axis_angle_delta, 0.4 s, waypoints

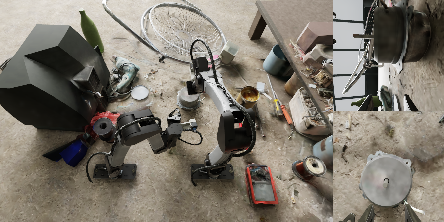R 373 -152 171, 46 10 -88, 19 -98 -1, 40. L 290 -69 81, 97 -20 -16, -17 -5 -98, 39. Camera -196 -26 920, 51 1 -86, 1 -100 -1

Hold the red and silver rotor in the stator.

right position: 0.3 0.1 -0.4; rotation: -0.23 -0.45 0.86 1.1
left position: 0.6 -2.9 0.2; rotation: 0.39 -0.63 -0.67 10.4; gripper: 3.8
